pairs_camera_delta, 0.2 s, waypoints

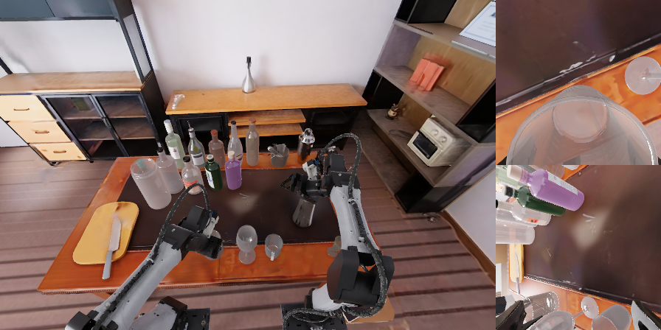R 167 95 769, -59 15 80, 76 45 47, 93. L -142 295 751, 18 42 89, 94 20 -29, 79. Camera 872, 0 -70 -72

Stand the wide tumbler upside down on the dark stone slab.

R: position x=-13 y=-12 z=-11 rotation rx=+1.0 ry=-5.4 rz=+5.9 grip=+1 | L: position x=+9 y=-34 z=-29 rotation rx=+1.5 ry=+4.5 rz=-4.0 grip=-40
